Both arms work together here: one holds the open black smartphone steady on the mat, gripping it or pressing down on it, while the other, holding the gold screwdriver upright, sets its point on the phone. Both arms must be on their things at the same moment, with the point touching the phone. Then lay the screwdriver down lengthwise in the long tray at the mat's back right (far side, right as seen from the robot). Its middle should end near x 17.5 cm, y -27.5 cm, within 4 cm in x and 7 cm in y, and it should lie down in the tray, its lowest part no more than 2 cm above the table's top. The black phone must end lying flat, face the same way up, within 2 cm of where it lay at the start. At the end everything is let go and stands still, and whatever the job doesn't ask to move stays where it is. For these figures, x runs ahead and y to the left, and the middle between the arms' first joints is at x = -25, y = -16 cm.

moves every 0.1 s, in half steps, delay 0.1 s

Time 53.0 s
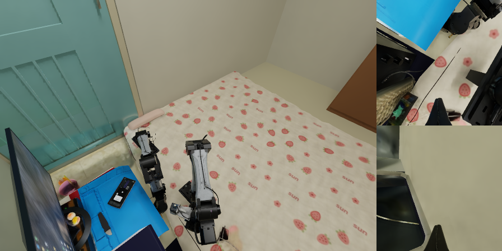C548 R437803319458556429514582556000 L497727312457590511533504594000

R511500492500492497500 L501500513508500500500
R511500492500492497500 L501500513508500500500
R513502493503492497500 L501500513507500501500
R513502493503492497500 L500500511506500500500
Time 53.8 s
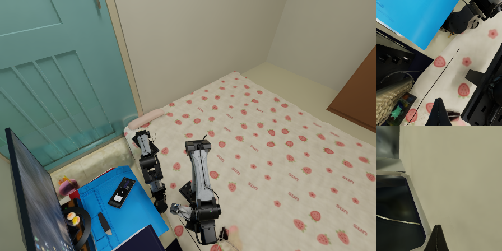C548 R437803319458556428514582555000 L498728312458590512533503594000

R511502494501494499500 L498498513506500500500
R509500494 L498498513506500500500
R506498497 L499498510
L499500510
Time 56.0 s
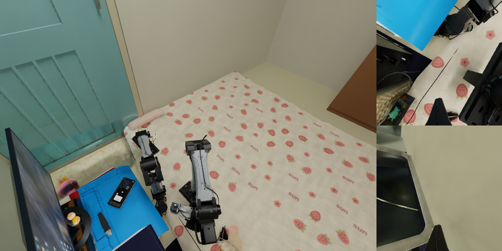C548 R444804312470553421502583555000 L498728313458590513533502594000

R511500486497488500500
R513500485497486500500
R513500485497486500500
R513502485497488500500
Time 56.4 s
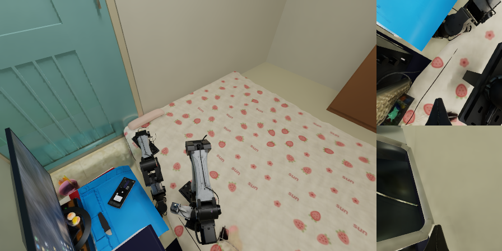C548 R446804311475554420498583556000 L498728313458590514533501594000

R514502486496486499500
R517500486496484499500
R514500489496486499500
R514498486494486500500
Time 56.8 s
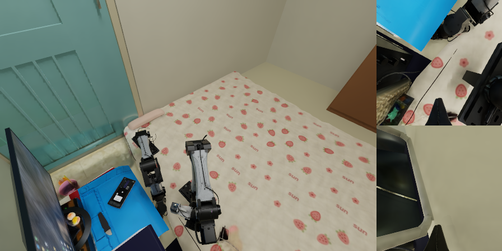C548 R448805309480554418494582556000 L498728313458589514533501594000

R517496483493484499500
R516496485493486499500
R516494485492486497500
R516492485490484499500
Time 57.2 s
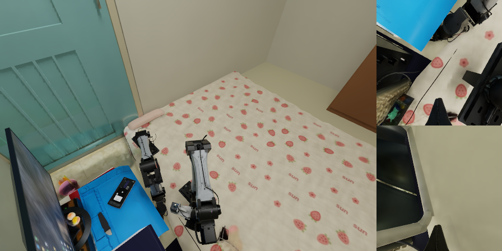C548 R450806308486554417490583555000 L498728313458589514533501594000

R516492485490486499500
R514492483490484499500
R516494479489482497500
R513494482489486497500
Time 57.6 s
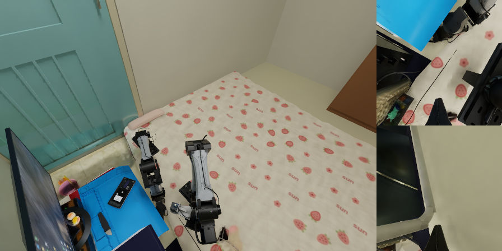C548 R453806307492552415486584553000 L498728313458589514533501594000

R509496483489484497500
R506496483487482498500
R509494483486478497500
R513490485486478497500
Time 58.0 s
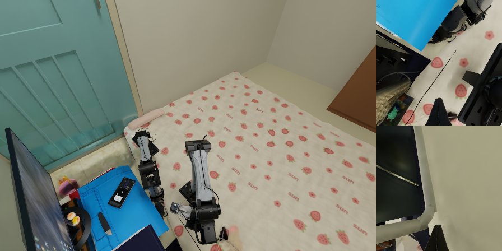C548 R453807305498550414482585550000 L498728313458589514533501594000

R520484489486478497500
R527480490486478497500
R526480489486480497500
R523482492487482498500
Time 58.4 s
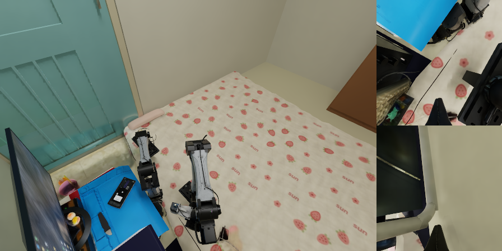C548 R456807305507548413478586546000 L498728313458589514533501594000

R520482494487482498500
R518484496487484498500
R518484499487484498500
R518484502490482499500
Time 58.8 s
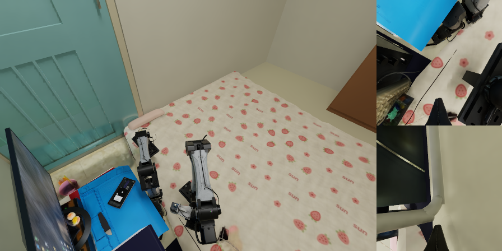C548 R459806304514546412474587541000 L498728313458589514533501594000

R516484502490484499500
R514482506490484499500
R514484509490484499500
R511486511492486497500
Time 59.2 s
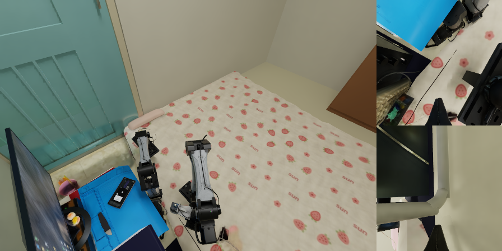C548 R461806305521544413471588538000 L498728313458589514533501594000

R511484511492486497500
R510484513490486499500
R508484511492486500500
R507482507493490499500
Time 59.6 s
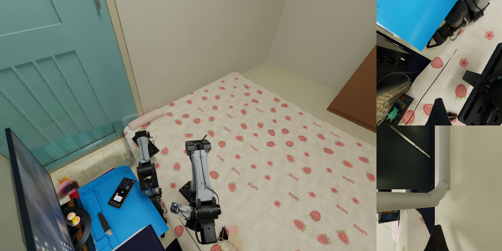C548 R463805307526544414468588535000 L498728313458589514533501594000

R503484503493494499500
R501482499492496497500
R500484497492498497500
R500482497492498497500
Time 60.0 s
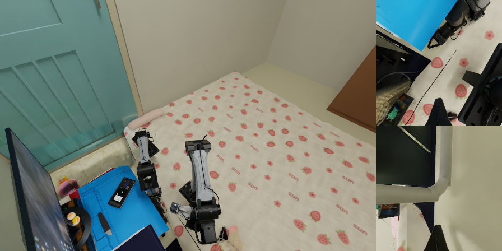C548 R464805308528544415467588534000 L498728313458589514533501594000

R500484497492500497500
R500484497494500497500
R499486499494500497500
R499486499494498497500
R500486497494498497500
R499486496494500497500
R499486496494500497500
R499486496494500497500
R499486496494500497500
R499486496494500497500
R499486496494500497500
R497486497494500497500
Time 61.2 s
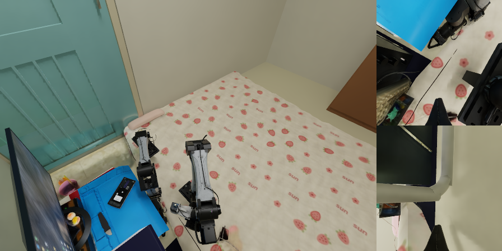C548 R464805308529543415467588534000 L498728313458589514533501594000

R497488497494500497500
R499492499
R499492499
R499494499
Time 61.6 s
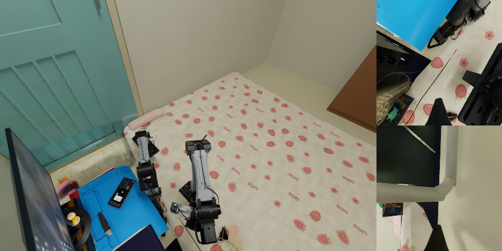C548 R464804308529541414468589532000 L498728313458589514533501594000

R497496500
R499496499
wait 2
R501498501499498499500
R506498506500496500500
R508500509500494500500
R511500511500492500500
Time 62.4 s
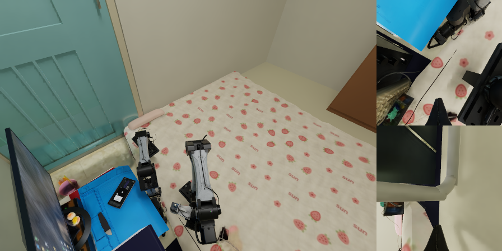C548 R464804308530541414468589531000 L498728313458589514533501594000

R513500510501492501500
R513502510503492503500
R510506507506494503500
R510510504506496503500
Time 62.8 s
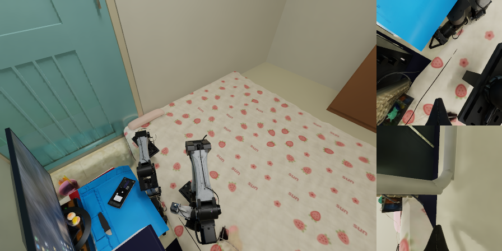C548 R465804310532542415467589532000 L498728313458589514533501594000

R508514503508496503500
R508518503510498504500
R507522501511498506500
R506526503513498504500
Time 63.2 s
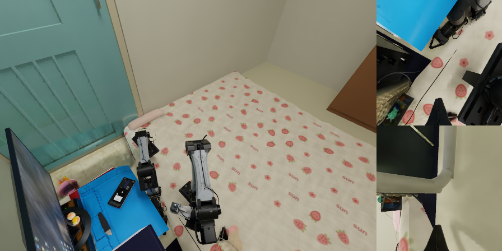C548 R465805310533543416466589532000 L498728313458589514533501594000

R507530504514498506500
R506534506514498506500
R504538507514498506500
R503540509514498506500
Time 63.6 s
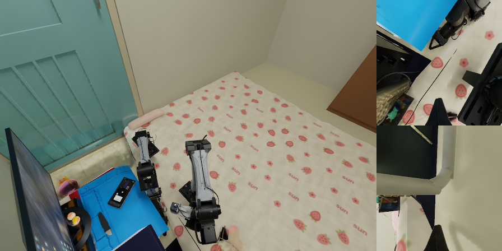C548 R466806309533544417466588533000 L498728313458589514533501594000

R501538510514498506500
R500536511511498506500
R498534513511500506500
R498534513511500506500
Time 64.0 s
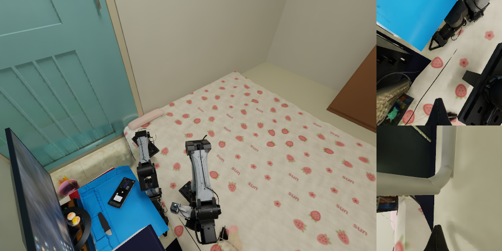C548 R467806309534545417465587534000 L498728313458589514533501594000

R497534514511500506500
R497534514510500504500
R497534514510500504500
R497532514510500504500
R491532511510504504500
R484532510510510504500
R482534510510510504500
R477532508510514504500
R473532507510518504500
R473532507510518504500
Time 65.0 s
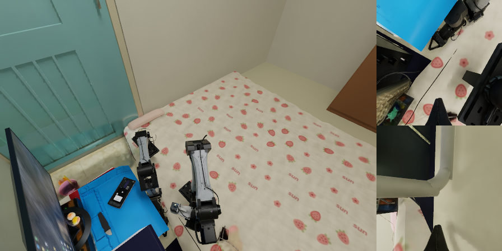C548 R466806308532545417466587535000 L498728313458589514533501594000

R470532507510520504500
R470532507510520504500
R472532508510518504500
R470532507510520504500
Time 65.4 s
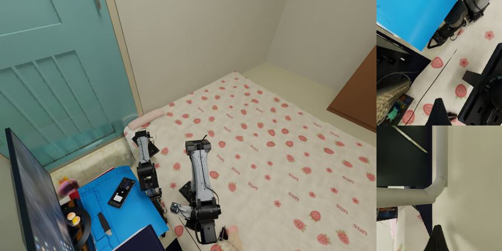C548 R463806307526546415468587537000 L498728313458589514533501594000

R470530507510520504500
R470530507510520504500
R470530507510520504500
R469530508510520504500
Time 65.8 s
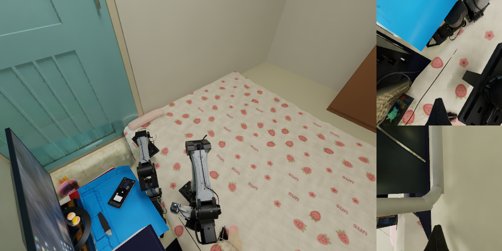C548 R461807307521546414470587539000 L498728313458589514533501594000

R473530510510518504500
R473530510510518504500
R470530510510518504500
R474530511510516504500
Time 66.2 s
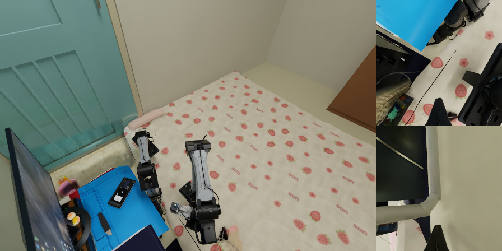C548 R458807306516546413473587541000 L498728313458589514533501594000

R473530510510518504500
R470528510510520501500
R474528511510518501500
R472528511510518504500
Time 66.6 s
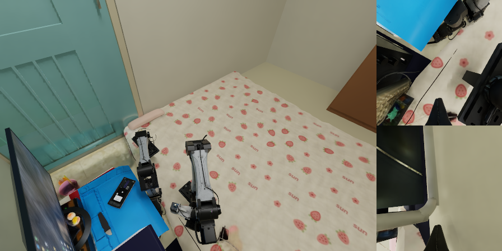C548 R456807306511546412475587543000 L498728313458589514533501594000

R470526510508518503500
R474524508508516503500
R473522507507518501500
R470520507507520501500
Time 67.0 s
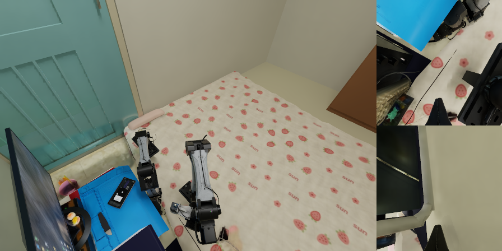C548 R453808306506547412477586545000 L498728313458589514533501594000

R473520507506518503500
R477516505504514504500
R482510504501512504500
R484506501500510503500
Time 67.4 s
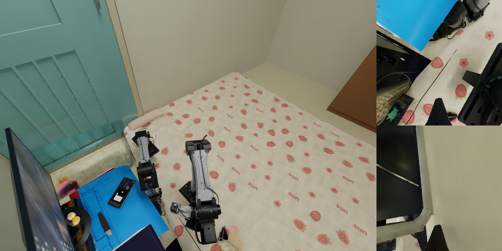C548 R451808306502547412480586546000 L498728313458589514533501594000

R486500500497508503500
R487496498494508503500
R489492497493506501500
R489490497493506501500
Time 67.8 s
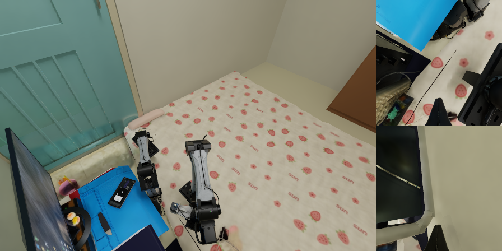C548 R451807306500546411480587545000 L498728313458589514533501594000

R489490497491506503500
R489492500493506504500
R487490498493506504500
R487490498493506504500
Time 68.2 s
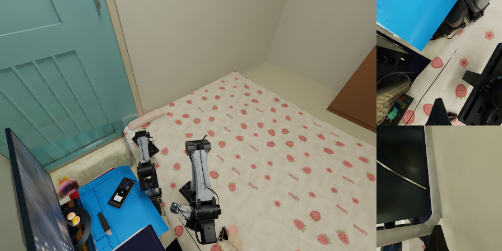C548 R451804305500542409481589541000 L498728313458589514533501594000

R489492500493506504500
R489490500493506504500
R489490500493506504500
R487492501493506504500
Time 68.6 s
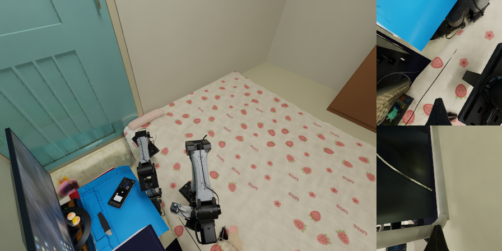C548 R450802304500538407481591537000 L498728313458589514533501594000

R489496503496506504500
R490500504497506503500
R489506506500506503500
R490508507
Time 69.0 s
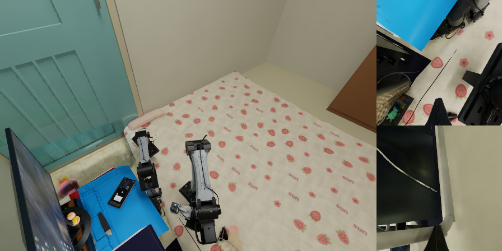C548 R450800303499535406481592535000 L498728313458589514533501594000

R490508507
R490510507
R490510507
R490510507
R490510507
R490510507
R493510507
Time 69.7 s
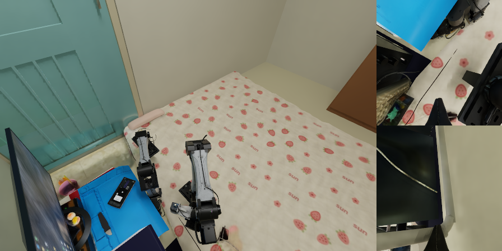C548 R450800303498535406481592535000 L498728313458589514533501594000

R494508506
R497502503
hold
hold
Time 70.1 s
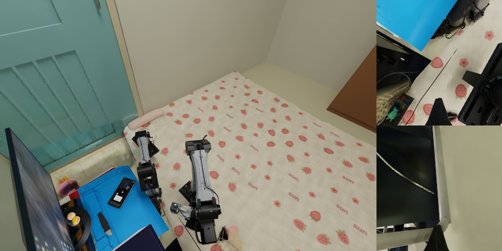C548 R449801304496536407481591536000 L498728313458589514533501594000

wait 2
R507498501500494500500
R513498504500490500500
R518498504500486500500
R525498503500482500500
R528496503499478499500
R530498504499478499500
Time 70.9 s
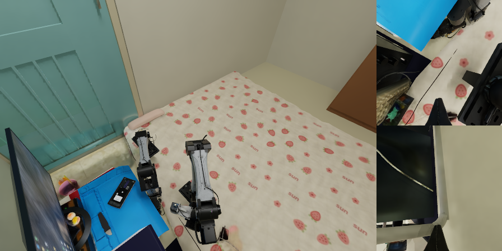C548 R450801305500536407478591535000 L498728313458589514533501594000

R531498506499478499500
R531498506499478499500
R532500507500476497500
R532502510501476499500
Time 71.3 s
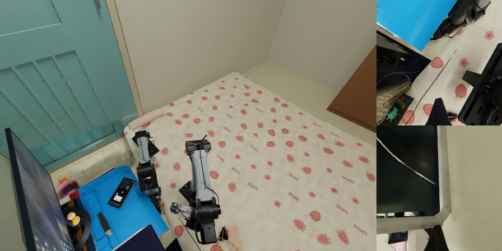C548 R453801306507536407476591533000 L498728313458589514533501594000

R531502512501478499500
R530502513501478499500
R528500512500480497500
R527500513500480497500
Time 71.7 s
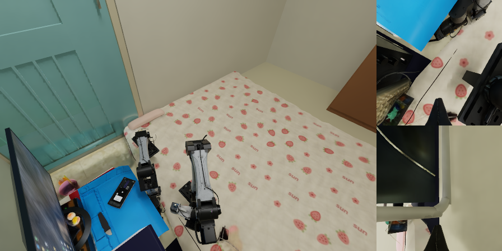C548 R456801307514537408473591532000 L498728313458589514533501594000

R525498512500480497500
R524500513500482497500
R525500512500482497500
R527498513500480497500
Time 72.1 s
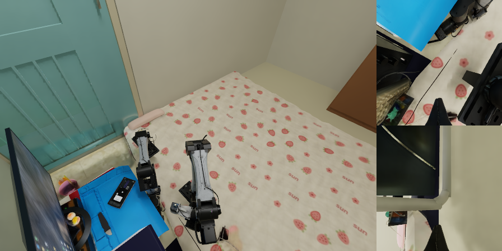C548 R458802309520537409472591531000 L498728313458589514533501594000

R527500513501480496500
R527500516501480496500
R527498513500482497500
R527498513500482497500
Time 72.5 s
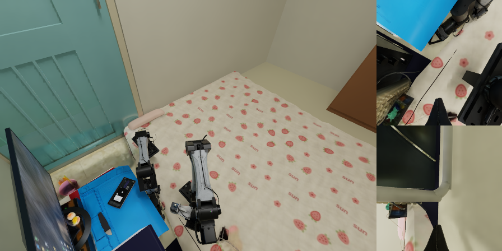C548 R460802311526538411471591530000 L498728313458589514533501594000

R521504510503486497500
R518508507506488500500
R514514506508490500500
R513520507511492503500
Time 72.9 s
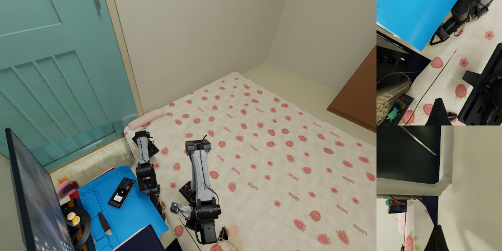C548 R461803312529538412469591529000 L498728313458589514533501594000

R511522506514492503500
R510522504514494503500
R510528504514494503500
R508534506517494503500
R508538506518494504500
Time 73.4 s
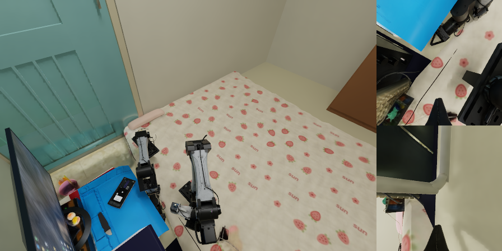C548 R462804312530540413468590530000 L498728313458589514533501594000

R508544509520494503500
R500500500500500500500
R500500500
hold
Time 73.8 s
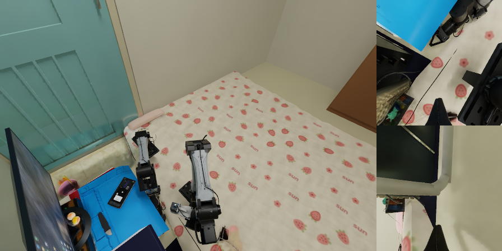C548 R462803311530540413468590530000 L498728313458589514533501594000

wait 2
R500506503504498501500
R501512504507498501500
R500516506508498503500
R500522508513498504500
R500526508516496504500
R500530511517496506500
R498534513520496506500
R498540513524496507500
R500538514523496506500
R498538516521496507500
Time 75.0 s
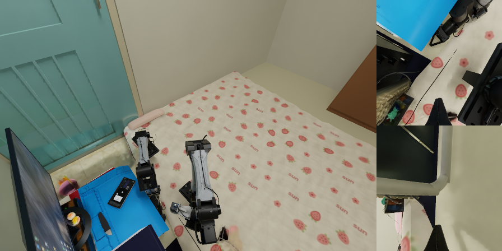C548 R462804311530541414468589531000 L498728313458589514533501594000

R497536514520496506500
R497536514520496506500
R497536514520496506500
R497536514520496506500
R497536514520496506500
R497536514520496506500
R497536514520496506500
R497536514520498506500
R497536514520498506500
R497536514521498504500
R490536513520502506500
R483534511518506504500
R477534508518512504500
R470534507518516504500
R465532504518520504500
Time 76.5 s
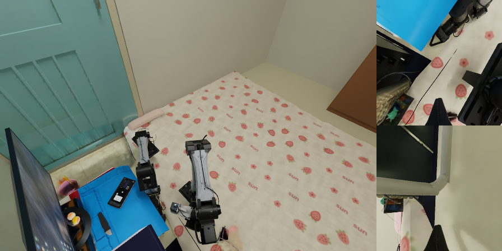C548 R462804311530541414468589531000 L498728313458589514533501594000

R462532504518522504500
R459532504518524504500
R456532504516524504500
R456530504516524504500
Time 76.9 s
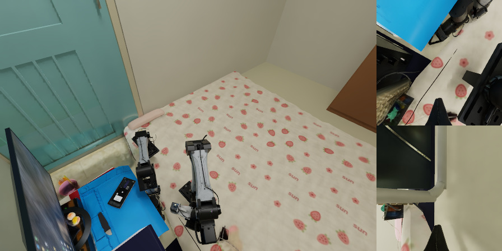C548 R459804311524541412471589534000 L498728313458589514533501594000

R456530504516524504500
R455530505516526504500
R453530507516526504500
R452530508516528504500
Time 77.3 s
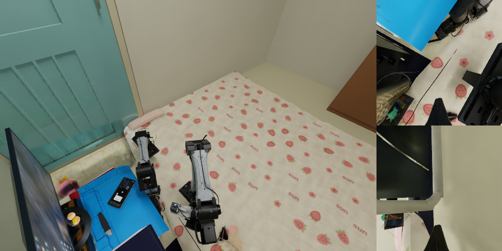C548 R456804310516541410474590536000 L498728313458589514533501594000

R452530508516528504500
R452530511516528504500
R452530511516526504500
R452530511517526503500
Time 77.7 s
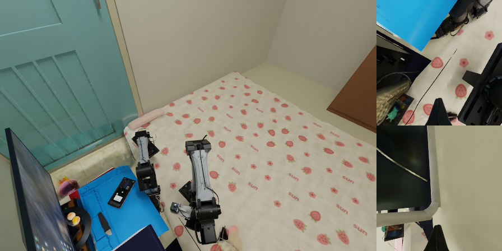C548 R451804309507541409478590538000 L498728313458589514533501594000

R452530514517526503500
R450530512518528504500
R449530514517528506500
R455524511514524506500
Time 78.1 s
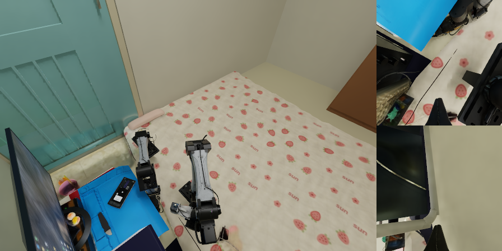C548 R447804309500541409483590540000 L498728313458589514533501594000

R463516508510518507500
R469510505507514507500
R473504501504512507500
R476496498500510506500
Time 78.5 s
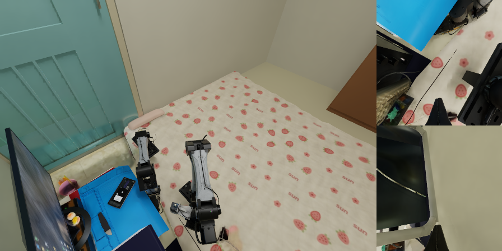C548 R444804309493540409484590541000 L498728313458589514533501594000

R479490496497510506500
R480484494493508504500
R483478491490508504500
R487480493491506503500
